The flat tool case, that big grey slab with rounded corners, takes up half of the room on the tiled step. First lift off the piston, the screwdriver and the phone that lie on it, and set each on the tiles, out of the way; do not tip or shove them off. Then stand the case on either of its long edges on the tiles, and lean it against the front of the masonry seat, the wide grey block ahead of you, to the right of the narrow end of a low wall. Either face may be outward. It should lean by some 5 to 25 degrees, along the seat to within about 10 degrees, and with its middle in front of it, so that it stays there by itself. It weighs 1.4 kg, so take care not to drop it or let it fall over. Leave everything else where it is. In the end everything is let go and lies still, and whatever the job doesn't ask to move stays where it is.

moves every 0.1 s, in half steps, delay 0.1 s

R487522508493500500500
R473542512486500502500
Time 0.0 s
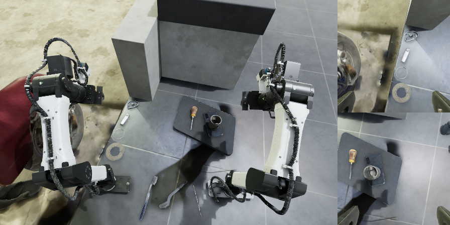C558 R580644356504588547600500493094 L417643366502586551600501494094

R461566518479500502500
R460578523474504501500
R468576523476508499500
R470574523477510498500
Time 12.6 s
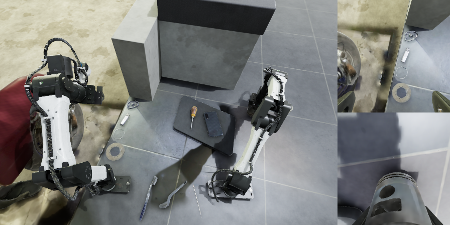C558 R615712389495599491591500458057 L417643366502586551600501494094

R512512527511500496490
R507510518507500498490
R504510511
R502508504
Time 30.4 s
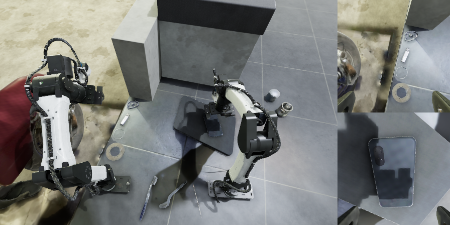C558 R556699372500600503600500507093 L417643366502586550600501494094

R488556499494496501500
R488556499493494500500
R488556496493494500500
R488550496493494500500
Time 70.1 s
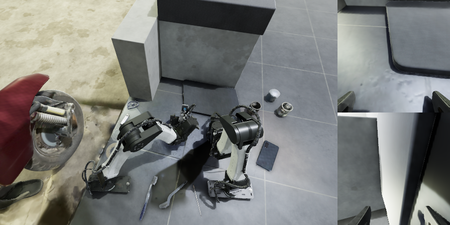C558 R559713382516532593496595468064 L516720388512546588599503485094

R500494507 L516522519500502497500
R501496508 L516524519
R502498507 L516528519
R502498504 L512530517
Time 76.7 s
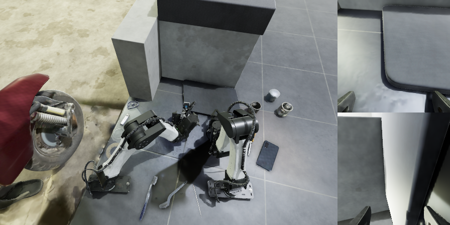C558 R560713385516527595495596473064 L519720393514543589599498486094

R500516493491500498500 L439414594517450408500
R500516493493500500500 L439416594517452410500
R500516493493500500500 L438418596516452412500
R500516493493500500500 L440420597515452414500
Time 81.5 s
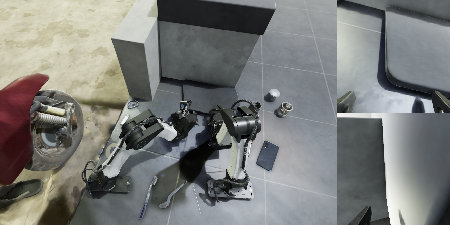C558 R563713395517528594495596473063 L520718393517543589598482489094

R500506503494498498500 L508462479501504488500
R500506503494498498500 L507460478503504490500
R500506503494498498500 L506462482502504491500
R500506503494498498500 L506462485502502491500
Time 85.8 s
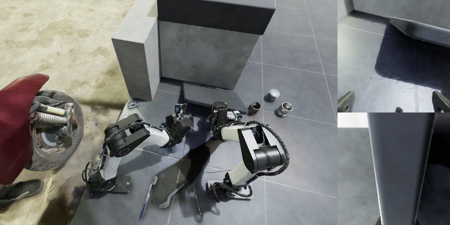C558 R562697392524547585487588455020 L513707381519542589598483487094

R490350533526498509490
R490358533531498508490
R490346533526498509490
R492350534530498507490
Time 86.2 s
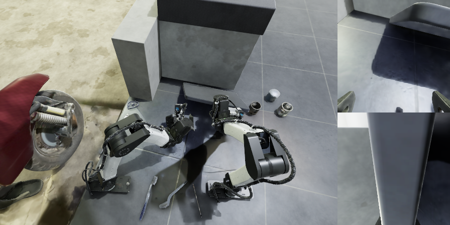C558 R562693392523554581484584448020 L513707381519542589598483487094

R490356533532498507490
R492348534527498508490
R494350535530498507490
R491356536532498507490
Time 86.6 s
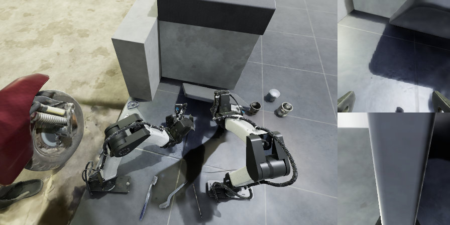C558 R562690393522562576482579441020 L512707381519542589598483487094

R492346537527498508490
R492348537530498507490 L502496501
R492354537534498505490 L502496501
R494352545528498506490
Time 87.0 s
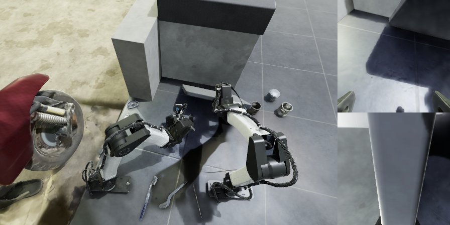C558 R562687392520568571481574435020 L512708381519543589598484487094

R495354546532498504490 L502496501
R494360548535498504490
R496356555529498504490
R498358556532498504490
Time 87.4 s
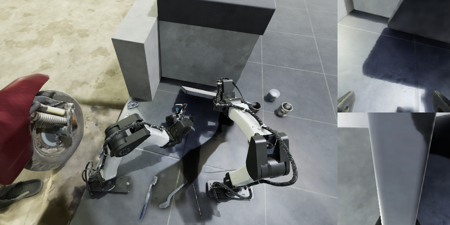C558 R562684392518574565479568429020 L513707381519542589598483487094

R496362555536498502490
R500362557529498504490
R498364559532498504490
R497368558536498502490
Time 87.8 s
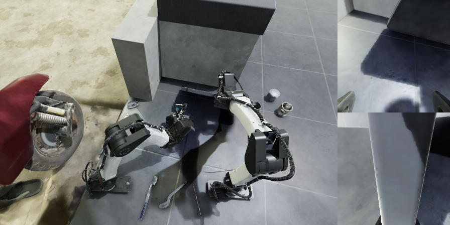C558 R563681393516580558478560423020 L513707381519542589598483487094

R500368557528496503490
R500368557530496503490
R502366567519496504490
R504366571511496506490
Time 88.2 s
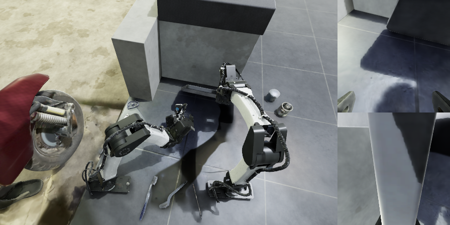C558 R563679395514585552476553419020 L513707381519542589598483487094

R504372565516496505490
R506378565512494504490
R508380566506494505490
R508384566504494505490
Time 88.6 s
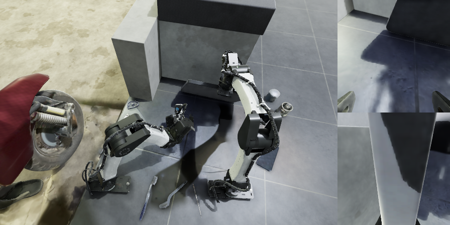C558 R565675401510593536474537411020 L513707381519542589598483487094

R508394556509494504490
R503418532510498503490
R502438521509498502490
R501452518510498500506
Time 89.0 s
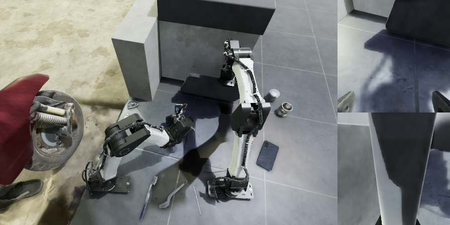C558 R566674408506596526474527407020 L513707381519542589598483487094

R501462516511498498500
R501466516512498497500
R502464521518498496514
R504460528522498494510
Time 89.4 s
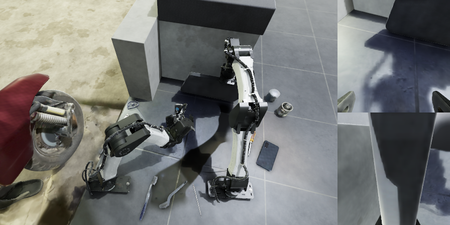C558 R566674408506597525474526407024 L513707381519542589598483487094

R506460532525498494506
R506460535526498495500
R507460540528498493514
R510460543530500493514
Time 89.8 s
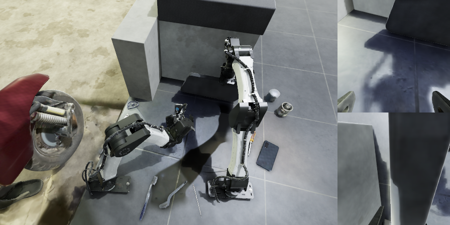C558 R566673410506596527475528407037 L513707381519542589598483487094

R510458540529500492508
R510458537529500492500
R509454534528500493500
R510454530526502492500
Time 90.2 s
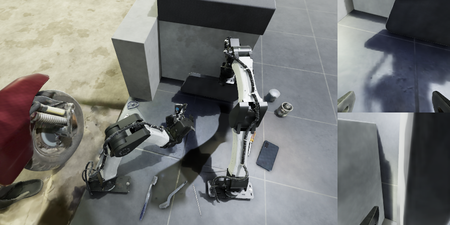C558 R566674412506595529476530408045 L513707381519542589598483487094

R510452527523502492500
R511454526523502492500
R511454526523502492500
R509454524523502492500
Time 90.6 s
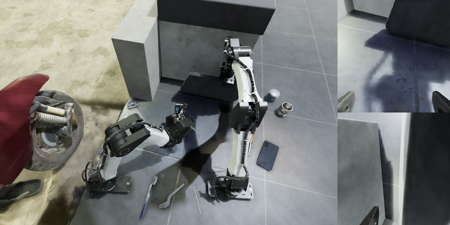C558 R567674413506595531476532408045 L513707381519542589598483487094

R508458519520502493500
R506472509514502495500
R503492502
R500514497
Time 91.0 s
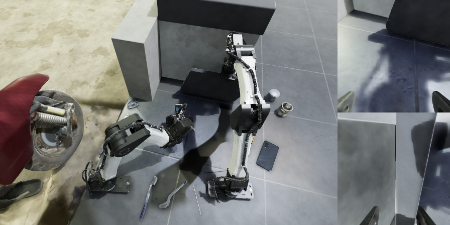C558 R568665416510590543476544413045 L513707381519542589598483487094

R496524495490500500500
R498524493490498500500
R499522494490500500500
R500522493490500500500
R499522494492500501500
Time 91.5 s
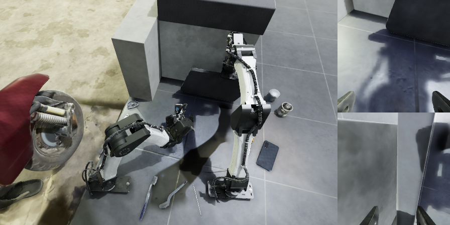C558 R568666416510590542476544413045 L513707381519542589598483487094

R498518496492500501500
R498514499
R497508500
hold
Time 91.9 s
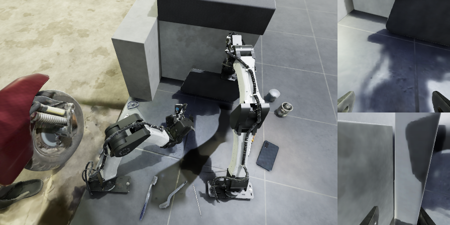C558 R568669415510592538476539411045 L513707381519542589598483487094

R499490502
R498490503
R499490504
R498492503
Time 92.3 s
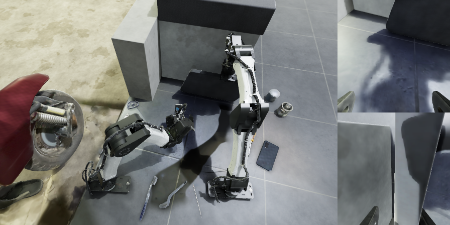C558 R568669414510592538476539411045 L513707381519542589598483487094

R499492504
R498494503
R498494503
R498494503
R499494504
R504486518515500496509
R508478533528500493509
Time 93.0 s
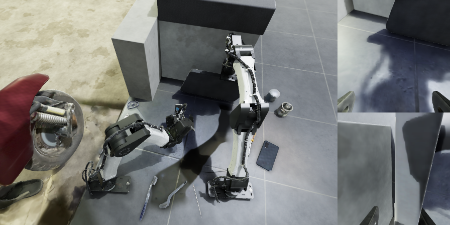C558 R568669415510592539476540411049 L513707381519542589598483487094

R510474543536500489513
R517460548545500486509
R520448553549500484513
R522446557552500484509
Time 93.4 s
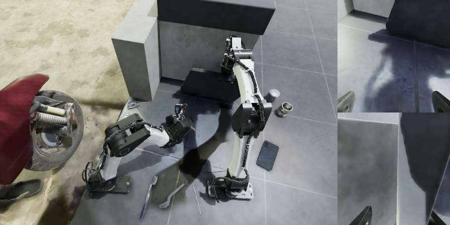C558 R569669420512585551478552418066 L513707381519542589598483487094

R521446556553500482509
R519450552553502482505
R516454545552502484500
R518452543553502482500
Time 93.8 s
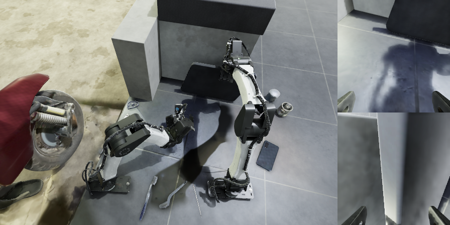C558 R571668427516573567481569430074 L513707381519542589598483487094

R517454538552502484500
R515452534549502484500
R511452528544502485500
R511450526542502487500
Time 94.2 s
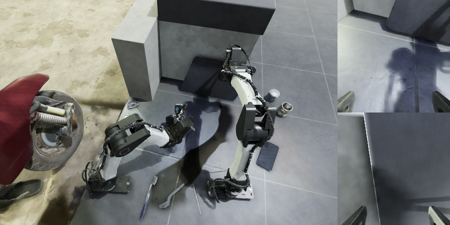C558 R573668432520559578485581443074 L513707381519542589598483487094

R510452523540502487500
R510456517540502487500
R507456510533502490500
R506458505524502491500
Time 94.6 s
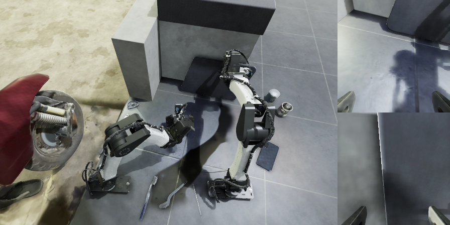C558 R573668435522548585488588454074 L513707381519542589598483487094

R504454501519502494500
R504460495515502494500
R503468492511502496500
R504472491509502494500
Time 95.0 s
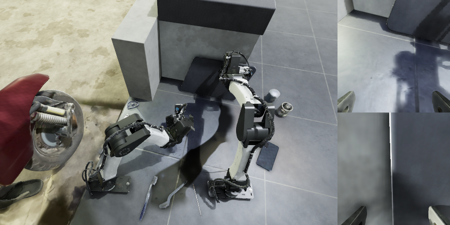C558 R574666436522543588489590459074 L513707381519542589598483487094

R502476491506502495500
R502484494
R500494497
R498506499
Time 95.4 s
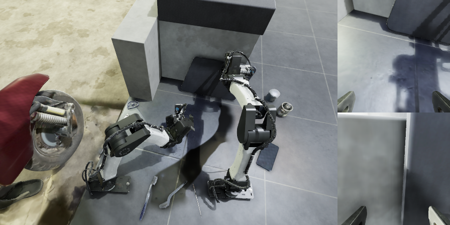C558 R575661435524539589490592463074 L513707381519542589598483487094

R498508499
R498508499
R497506500
R497504500
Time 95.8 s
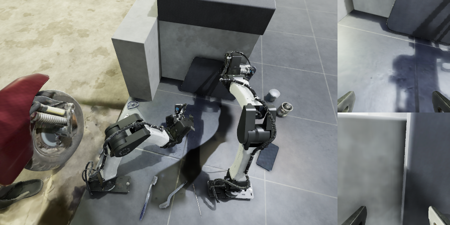C558 R574662435524539589491592462074 L513707381519542589598483487094

R500504500
R500504500
R500504500
hold
R500504500
R500504500
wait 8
R494484475
R487466450
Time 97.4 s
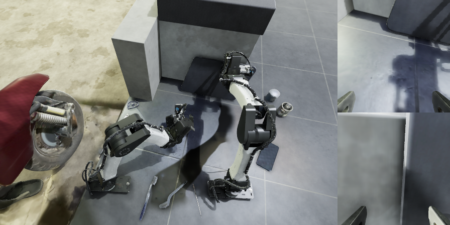C558 R574662435524540589491592462075 L513707381519542589598483487094

R480458423
R477448410
R478454409
R488474436
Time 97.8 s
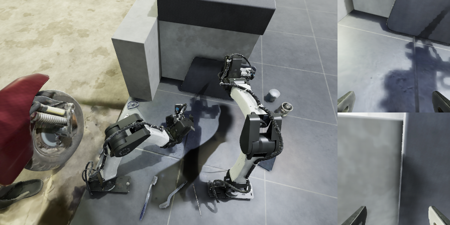C558 R570655422523539589492592462075 L513707381519542589598483487094

R490492437
R489500434
R485502426
R485490434
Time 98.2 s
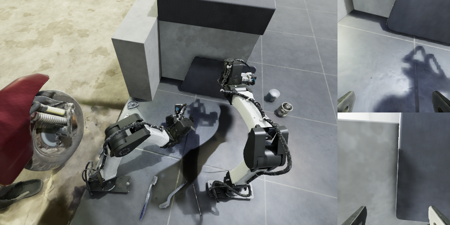C558 R567655412523540589493592461075 L513707381519542589598483487094

R492488457504502505500
R496494465
R498502469
R495504466
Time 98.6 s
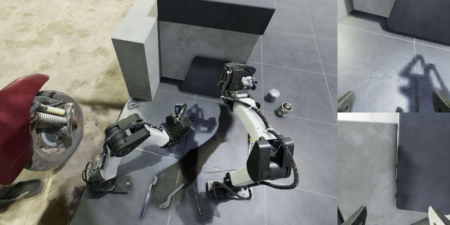C558 R566652406523539589492592462075 L513707381519542589598483487094

R496500469
R496498472
R498500476
R498502476
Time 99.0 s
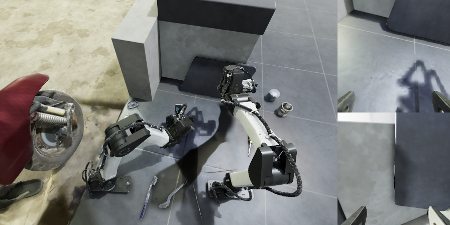C558 R565651402523539589492592462075 L513707381519542589598483487094

R498504476
R498504479
R499504484
R500504490
